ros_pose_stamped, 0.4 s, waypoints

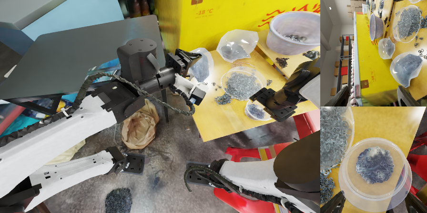R 288 -414 87, 21 -25 -95, -79 -62 -1, 87. L 308 -83 301, 60 -77 -21, -14 16 -98, 69. Camera 44 -36 548, 43 15 -89, 12 -99 -11
right_pose: {position: {x: 0.2879, y: -0.4141, z: 0.0872}, orientation: {x: 0.887, y: -0.432, z: 0.149, w: 0.066}}
right_gripper: {position: 0.0867}
left_pose: {position: {x: 0.3082, y: -0.0832, z: 0.3008}, orientation: {x: -0.259, y: 0.735, z: -0.594, w: 0.200}}
left_gripper: {position: 0.0686}

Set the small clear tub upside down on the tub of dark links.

right_pose: {position: {x: 0.2871, y: -0.4152, z: 0.0852}, orientation: {x: 0.887, y: -0.431, z: 0.149, w: 0.072}}
right_gripper: {position: 0.0850}
left_pose: {position: {x: 0.3080, y: -0.0832, z: 0.3006}, orientation: {x: -0.259, y: 0.735, z: -0.593, w: 0.200}}
left_gripper: {position: 0.0691}
